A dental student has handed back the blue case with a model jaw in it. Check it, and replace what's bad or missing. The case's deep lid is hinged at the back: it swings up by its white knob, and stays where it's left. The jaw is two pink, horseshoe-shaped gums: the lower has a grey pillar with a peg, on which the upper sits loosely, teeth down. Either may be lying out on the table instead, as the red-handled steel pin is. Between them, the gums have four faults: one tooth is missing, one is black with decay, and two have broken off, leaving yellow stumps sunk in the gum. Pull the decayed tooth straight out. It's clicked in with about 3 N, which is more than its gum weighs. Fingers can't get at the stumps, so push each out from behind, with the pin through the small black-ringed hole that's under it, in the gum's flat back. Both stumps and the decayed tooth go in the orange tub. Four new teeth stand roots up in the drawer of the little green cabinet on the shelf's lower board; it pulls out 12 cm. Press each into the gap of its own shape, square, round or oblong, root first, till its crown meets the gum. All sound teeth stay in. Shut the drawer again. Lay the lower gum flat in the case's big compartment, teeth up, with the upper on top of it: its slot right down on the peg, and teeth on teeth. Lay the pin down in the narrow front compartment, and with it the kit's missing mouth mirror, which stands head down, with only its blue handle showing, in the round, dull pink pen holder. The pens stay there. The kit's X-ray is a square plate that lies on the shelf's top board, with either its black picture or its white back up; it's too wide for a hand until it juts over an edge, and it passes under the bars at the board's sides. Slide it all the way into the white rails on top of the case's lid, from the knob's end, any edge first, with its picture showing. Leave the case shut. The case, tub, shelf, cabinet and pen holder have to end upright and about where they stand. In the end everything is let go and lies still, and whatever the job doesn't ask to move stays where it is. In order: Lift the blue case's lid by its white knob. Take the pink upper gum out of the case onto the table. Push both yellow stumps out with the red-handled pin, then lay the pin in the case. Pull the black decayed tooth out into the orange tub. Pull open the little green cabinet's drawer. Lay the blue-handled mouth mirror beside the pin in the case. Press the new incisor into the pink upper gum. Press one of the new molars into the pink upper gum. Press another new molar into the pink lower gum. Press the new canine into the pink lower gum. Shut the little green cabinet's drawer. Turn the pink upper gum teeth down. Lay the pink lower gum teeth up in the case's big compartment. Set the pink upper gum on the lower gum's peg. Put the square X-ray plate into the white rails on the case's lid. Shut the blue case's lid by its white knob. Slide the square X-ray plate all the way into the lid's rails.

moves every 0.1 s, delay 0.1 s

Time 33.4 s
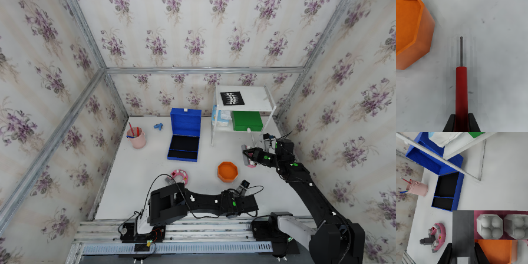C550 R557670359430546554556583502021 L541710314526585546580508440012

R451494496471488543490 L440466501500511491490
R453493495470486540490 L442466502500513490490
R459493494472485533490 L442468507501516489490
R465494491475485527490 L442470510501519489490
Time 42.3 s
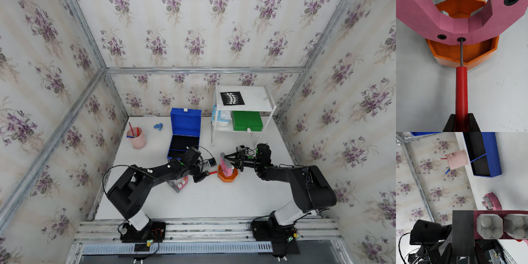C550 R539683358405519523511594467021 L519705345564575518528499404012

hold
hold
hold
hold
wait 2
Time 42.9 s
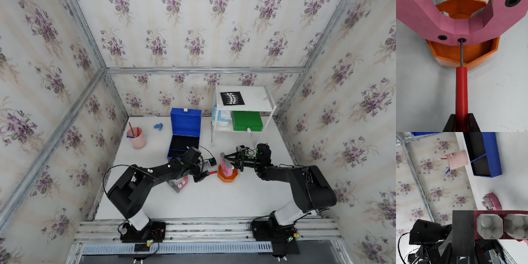C550 R539683359405519524511594467021 L519705345564575518528499404012

hold
L503500501
L506500501500499500490
L508500502
L510499501
L510499502500499499490
L509500502
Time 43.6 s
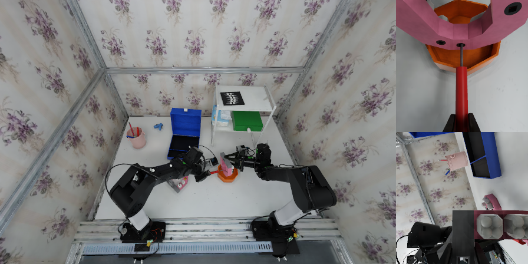C550 R539683359405519524511594467021 L522705346563575518529499404012

L510500502501498499490
L510500502
L507499502
L504500502
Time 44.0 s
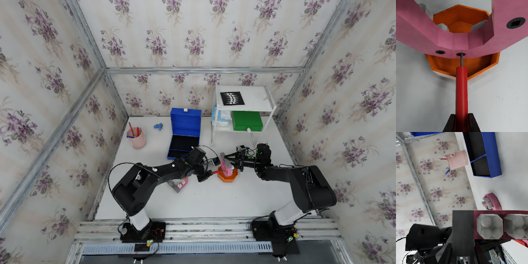C550 R539683358405519523511594467021 L525705346563575519530499405012

L501500502
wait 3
L493500499
L486500497
L479501494
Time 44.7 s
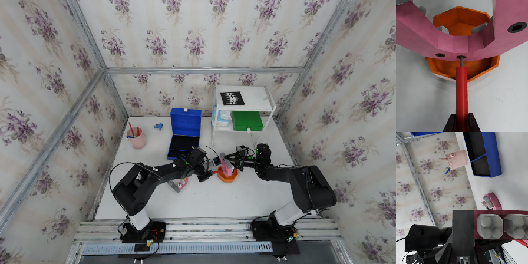C550 R539683358405519523511594467021 L524706346564575519530499405012

L473500490
L468499489
L466500487
R500487500 L459486486
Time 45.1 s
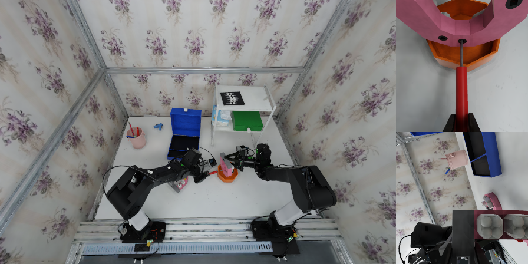C550 R539683358405519523511594467021 L517705345564574521531499405012

R500474500 L455470484
R499462498504499498490 L455456493499497500490
R498455497508497497490 L455453501497493500490
R494469485518492489490 L456453516495486501490
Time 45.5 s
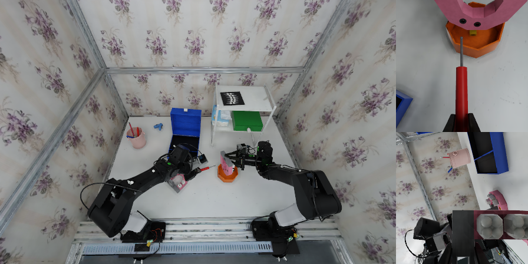C550 R539674358405519523511595470021 L505691347564571529538503408012

R491487474526487482490 L457452524494482501490
R489502465533481477490 L457452527493480501490
R490510463538478474490 L456452528493478501490
R492516464541475474490 L454454529493476501490
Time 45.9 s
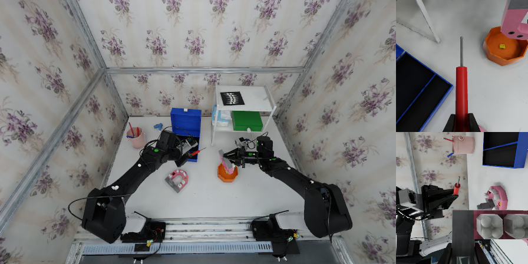C550 R533669348406532511533594507021 L491668363558568545559504419012

R493518463543472475490 L454459530491475501490
R494520463543468476490 L458468526490476502490
R495521464543465478490 L461473523490478502490
R496521466542462480490 L473490508491485502490
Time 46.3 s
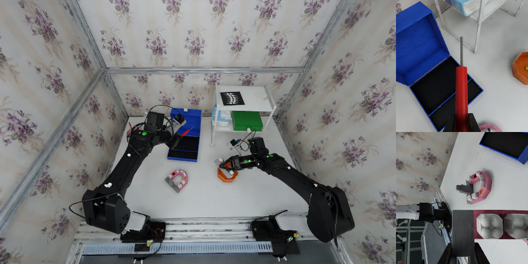C550 R530674337412547500541577548021 L481653375548567556574503433012

R497525467540460482490 L483503498491491502490
R497529468537458484490 L490513491491495502490
R498531469535456485490 L493511492493497502490
R498532470533454488490 L494508494495498501490
